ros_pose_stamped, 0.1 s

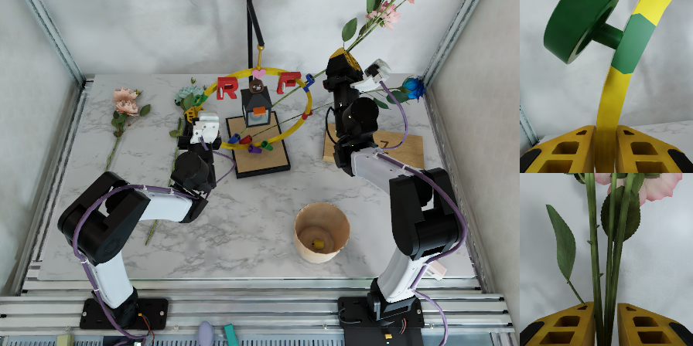R 507 -208 345, 93 3 36, 27 -70 -66, 12. L 423 136 242, 97 14 20, 19 -95 -26, 10. Camera -158 -9 950, 50 -1 -87, -1 -100 1
right_pose: {position: {x: 0.5069, y: -0.2081, z: 0.3446}, orientation: {x: -0.528, y: 0.206, z: -0.757, w: 0.325}}
right_gripper: {position: 0.0123}
left_pose: {position: {x: 0.4228, y: 0.1359, z: 0.2416}, orientation: {x: -0.630, y: 0.039, z: -0.760, w: 0.157}}
left_gripper: {position: 0.0102}

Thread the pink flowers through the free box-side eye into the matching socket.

right_pose: {position: {x: 0.5060, y: -0.1956, z: 0.3407}, orientation: {x: -0.528, y: 0.200, z: -0.758, w: 0.327}}
right_gripper: {position: 0.0000}
left_pose: {position: {x: 0.4229, y: 0.1357, z: 0.2415}, orientation: {x: -0.630, y: 0.039, z: -0.760, w: 0.157}}
left_gripper: {position: 0.0000}
